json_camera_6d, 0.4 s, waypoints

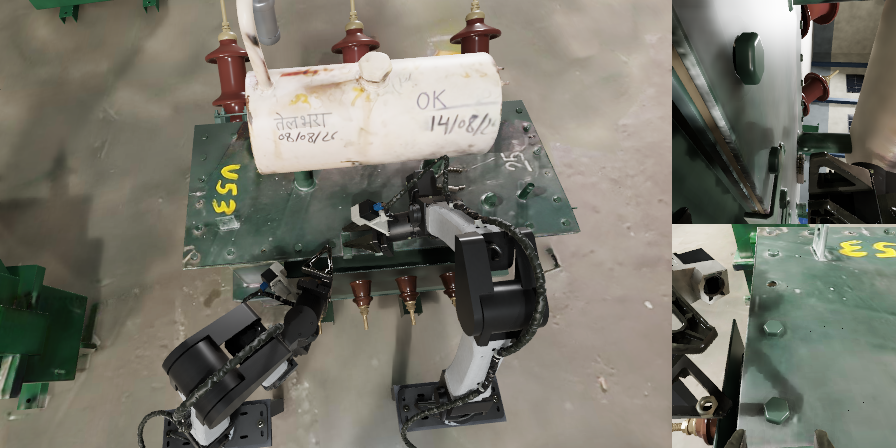R 27 27 822, -93 19 30, -4 -89 45, 33. L -21 81 816, 31 -79 53, 5 -54 -84, 92. Camera 803, -1 -38 -92
{"right": {"position": [0.027, 0.027, 0.822], "rotation": [-0.357, -0.405, -0.842, -0.036, -0.894, 0.446], "gripper": 0.033}, "left": {"position": [-0.021, 0.081, 0.816], "rotation": [-0.951, -0.284, 0.125, 0.051, -0.541, -0.840], "gripper": 0.092}}

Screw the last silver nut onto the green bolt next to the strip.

{"right": {"position": [0.021, 0.029, 0.822], "rotation": [-0.357, -0.407, -0.840, -0.041, -0.892, 0.450], "gripper": 0.034}, "left": {"position": [-0.021, 0.081, 0.816], "rotation": [-0.951, -0.284, 0.125, 0.052, -0.541, -0.839], "gripper": 0.093}}
